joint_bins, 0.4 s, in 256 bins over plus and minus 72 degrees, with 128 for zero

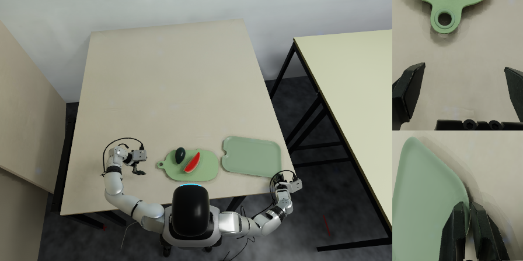R joints 0 -52 -36 40 92 48 -7, 275 -431 20, 80 -15 -58, -60 -33 -73, 7. L joints -61 74 -73 38 -41 -14 -84, 279 243 82, 3 -57 -82, -100 -9 2, 81. Camera -132 -14 1154, 50 1 -87, 4 -100 1

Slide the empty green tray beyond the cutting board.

109 148 138 113 123 107 102 0 128 128 128 128 128 128 128 255
